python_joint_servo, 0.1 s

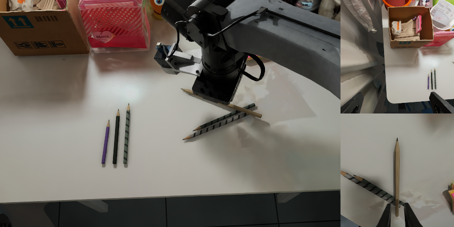R joints 43 120 94 -68 2 -25, 285 -52 56, -2 -6 -100, 92 -38 0, 21. L joints 13 76 98 -84 7 12, 273 352 308, 47 -2 -88, -2 -100 1, 95. Camera 0 -5 709, 35 6 -93, 2 -100 -6
right.servo_j([0.751, 2.095, 1.648, -1.185, 0.034, -0.432])
right.gripper.move(0.021)
left.servo_j([0.235, 1.333, 1.706, -1.471, 0.129, 0.209])
left.gripper.move(0.095)

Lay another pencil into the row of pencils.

right.servo_j([0.746, 2.110, 1.586, -1.108, 0.031, -0.435])
